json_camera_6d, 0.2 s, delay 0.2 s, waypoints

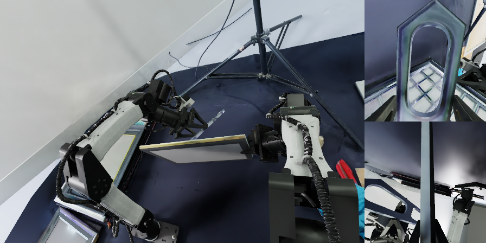R 192 86 634, -51 31 80, -1 93 -37, 15. L 58 29 717, 89 36 28, 42 -43 -80, 73. Camera 746, -39 -54 -74
{"right": {"position": [0.192, 0.086, 0.634], "rotation": [0.860, 0.196, 0.471, -0.011, 0.930, -0.368], "gripper": 0.015}, "left": {"position": [0.058, 0.029, 0.717], "rotation": [0.164, -0.830, 0.534, 0.421, -0.430, -0.799], "gripper": 0.073}}

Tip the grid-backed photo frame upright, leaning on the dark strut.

{"right": {"position": [0.189, 0.083, 0.636], "rotation": [0.816, 0.494, 0.302, -0.196, 0.726, -0.659], "gripper": 0.000}, "left": {"position": [0.069, 0.035, 0.743], "rotation": [0.322, -0.576, 0.752, 0.463, -0.597, -0.655], "gripper": 0.033}}
